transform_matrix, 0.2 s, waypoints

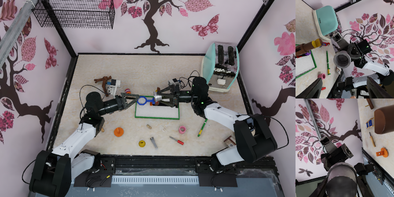R 279 -18 225, 6 99 -10, -20 -8 -98, 44. L 258 96 242, 36 -93 -4, -34 -18 93, 73. Camera -120 42 918, 49 0 -87, 0 -100 0
right matrix: 0.977 -0.204 0.056 0.279 -0.075 -0.085 0.994 -0.018 -0.198 -0.975 -0.098 0.225; gripper: 0.044
left matrix: 0.869 -0.335 0.363 0.258 0.321 -0.175 -0.931 0.096 0.376 0.926 -0.045 0.242; gripper: 0.073

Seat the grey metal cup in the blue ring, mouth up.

right matrix: 0.989 -0.147 0.005 0.271 -0.012 -0.045 0.999 -0.017 -0.146 -0.988 -0.046 0.241; gripper: 0.000
left matrix: 0.938 -0.208 0.277 0.256 0.271 -0.061 -0.961 0.068 0.217 0.976 -0.001 0.237
